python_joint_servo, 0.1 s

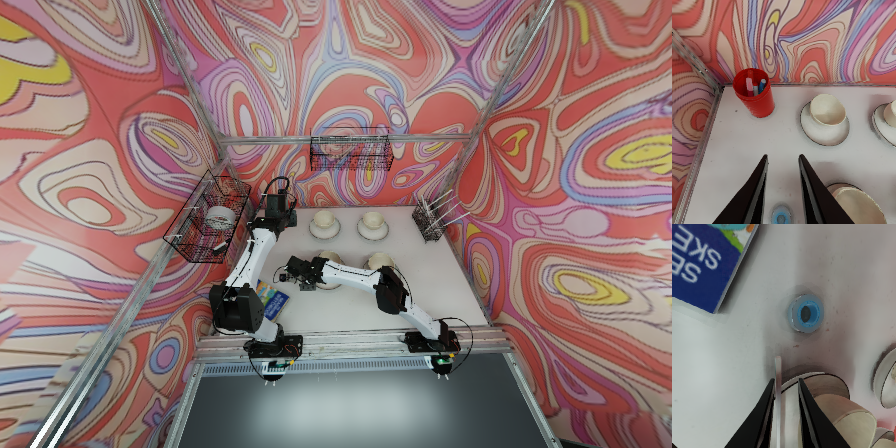R joints 68 140 126 -55 13 -27, 246 203 61, 33 25 -91, 94 0 34, 24. L joints -7 88 84 -36 -6 -5, 447 271 264, 77 1 -64, 1 -100 0, 30. Camera -125 76 882, 64 -2 -76, -3 -100 0
right.servo_j([1.183, 2.450, 2.206, -0.952, 0.220, -0.473])
right.gripper.move(0.024)
left.servo_j([-0.124, 1.540, 1.473, -0.623, -0.100, -0.080])
left.gripper.move(0.030)

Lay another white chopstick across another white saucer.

right.servo_j([1.170, 2.405, 2.335, -1.139, 0.251, -0.391])
